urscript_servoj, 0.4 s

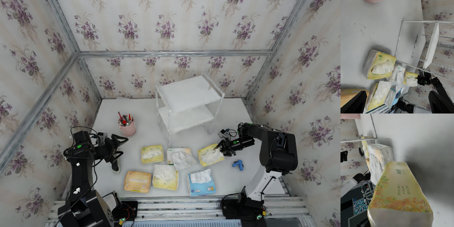R joints -11 107 61 -68 -53 -23, 260 -215 75, -8 83 -55, -3 -55 -83, 38. L joints 27 65 47 -54 54 -24, 249 280 170, 54 -64 -55, 37 -41 83, 86. Camera -126 58 874, 64 -2 -77, -2 -100 1
servoj([-0.1884, 1.8646, 1.0631, -1.1793, -0.9269, -0.4028]) # right
rq_move(152) # right
servoj([0.4727, 1.1336, 0.8206, -0.9444, 0.9394, -0.4123]) # left
rq_move(21) # left

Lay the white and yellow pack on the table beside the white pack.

servoj([-0.1799, 1.8857, 1.0281, -1.0541, -0.9670, -0.3906]) # right
rq_move(46) # right
rq_move(20) # left
